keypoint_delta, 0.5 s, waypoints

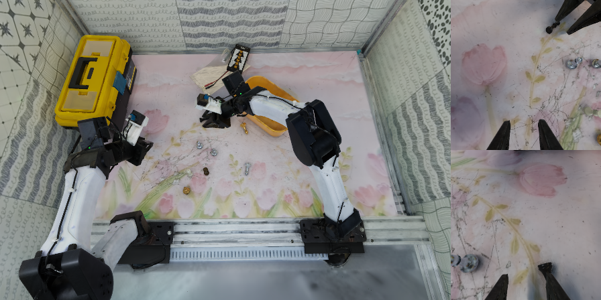R -84 795 425, -79 61 -9, -4 8 100, 36. L -265 707 299, 32 77 55, 87 -1 -49, 27. Camera 838, -1 93 36, 100 2 0

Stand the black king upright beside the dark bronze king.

R500498519499501506498494515 L500500500504500498496500503
